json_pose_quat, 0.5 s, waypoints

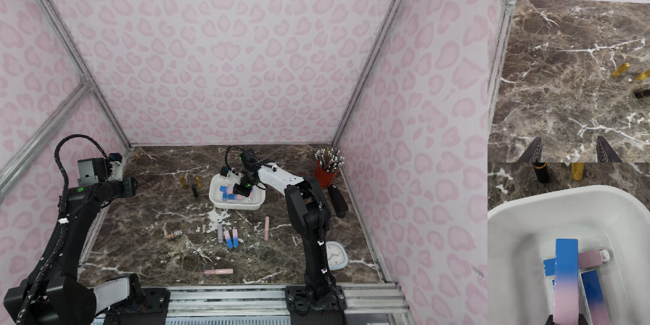R 403 -31 68, 13 49 -86, 96 -29 -2, 18. L 333 353 220, 66 -1 -75, 5 -100 5, 47. Camera -115 -56 885, 64 -1 -77, -1 -100 1
{"right": {"position": [0.403, -0.031, 0.068], "rotation": [0.165, -0.776, -0.572, -0.206], "gripper": 0.018}, "left": {"position": [0.333, 0.353, 0.220], "rotation": [0.015, 0.936, 0.031, 0.350], "gripper": 0.047}}

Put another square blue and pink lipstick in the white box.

{"right": {"position": [0.404, -0.020, 0.058], "rotation": [0.203, -0.698, -0.651, -0.218], "gripper": 0.000}, "left": {"position": [0.318, 0.372, 0.224], "rotation": [-0.013, 0.957, 0.093, 0.273], "gripper": 0.048}}
